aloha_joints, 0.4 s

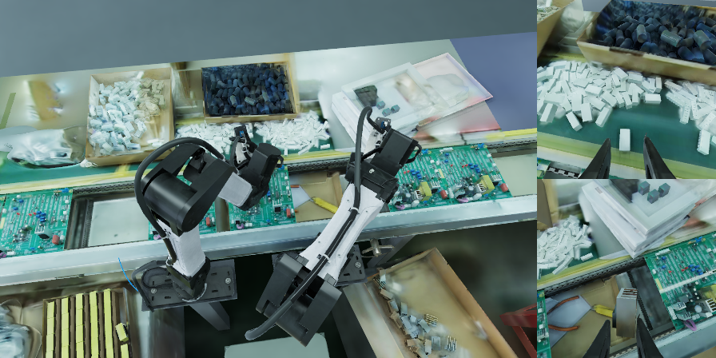R joints -43 45 37 -40 -15 -17, 206 -289 403, 65 -24 -72, -34 -94 0, 21. L joints -43 100 30 30 -44 -31, 345 6 300, 88 14 -45, 17 -99 3, 27. Camera -202 3 1106, 49 -7 -87, -12 -99 1
[-0.743, 1.739, 0.528, 0.525, -0.762, -0.539, 0.30, -0.752, 0.782, 0.638, -0.706, -0.269, -0.293, 0.23]

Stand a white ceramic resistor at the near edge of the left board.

[-0.730, 1.824, 0.534, 0.629, -0.781, -0.483, 0.31, -0.752, 0.778, 0.645, -0.713, -0.270, -0.293, 0.12]
